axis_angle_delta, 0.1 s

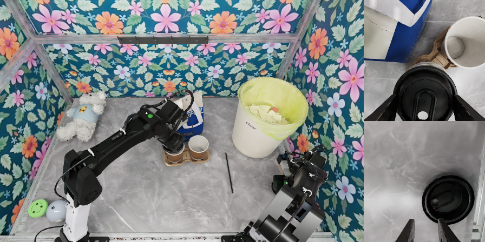R 197 -458 68, 24 2 -97, 1 -100 -2, 31. L 358 -28 171, 32 -25 -92, -63 -77 -1, 71. Camera -113 -57 895, 62 -1 -78, -1 -100 0

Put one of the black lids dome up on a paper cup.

right gripper: 3.0
left position: 0.0 -0.1 -0.6; rotation: 0.39 0.81 -0.43 0.6; gripper: 6.7
